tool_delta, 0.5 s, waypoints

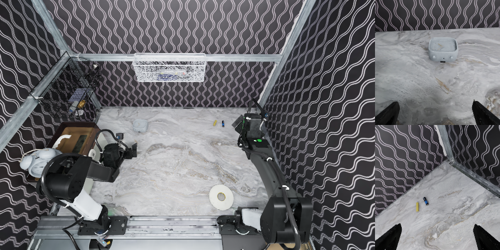R 301 637 509, 30 52 80, 77 37 -53, 95. L -329 807 505, 6 41 91, 100 -1 -6, 95. Camera 883, 1 78 63, 100 -1 0

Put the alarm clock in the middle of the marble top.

L524500475501498515493
